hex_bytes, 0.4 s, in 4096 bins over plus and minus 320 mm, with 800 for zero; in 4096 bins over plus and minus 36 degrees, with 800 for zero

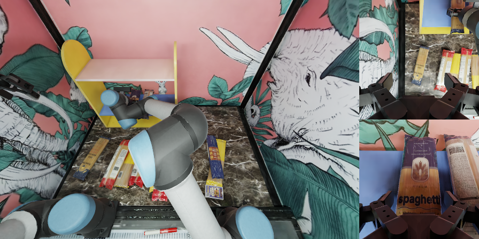R -310 634 651, 0 76 65, 100 0 0, 84. L -524 312 350, 0 97 26, 100 0 0, 85. Camera 798, 1 77 63, 100 -1 0

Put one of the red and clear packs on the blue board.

7BE8017A4800800800000800800800800800800005
